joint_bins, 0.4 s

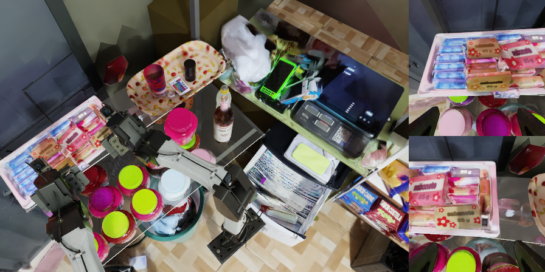R joints 18 95 87 -31 8 6, 464 -65 349, 77 10 -62, 13 -99 0, 91. L joints -7 84 77 -31 -7 -5, 432 157 361, 80 2 -60, 2 -100 0, 92. Camera -69 16 1231, 35 -29 -89, -64 -77 0

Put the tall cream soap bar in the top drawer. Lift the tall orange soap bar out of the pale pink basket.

129 134 127 139 129 128 255 126 134 127 138 126 125 255
